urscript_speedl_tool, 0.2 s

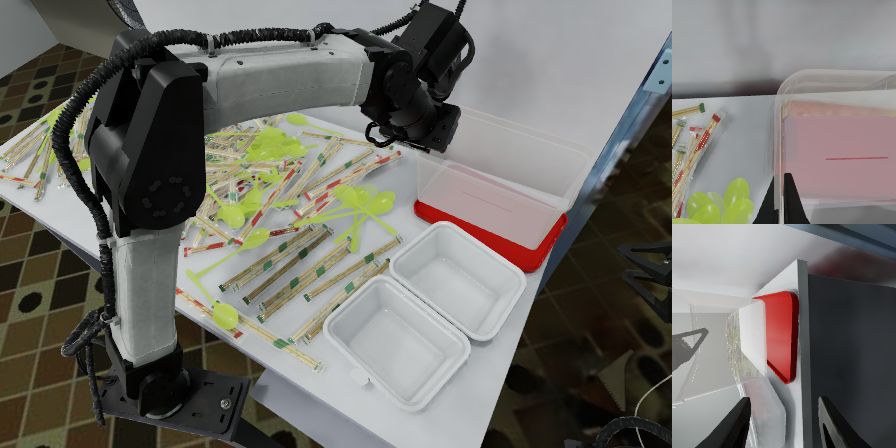R 352 513 283, -51 44 74, 37 89 -28, 49. L 108 449 489, 37 83 42, 82 -8 -57, 2. Camera 583, -8 80 59, 99 10 0

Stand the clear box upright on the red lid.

speedl(in_tool([-0.007, 0.004, 0.001, -0.01, -0.01, 0.01]), a=5) # right
rq_move(120) # right
speedl(in_tool([0.004, 0.002, 0.023, -0.06, 0.02, 0.10]), a=5) # left
rq_move(255) # left
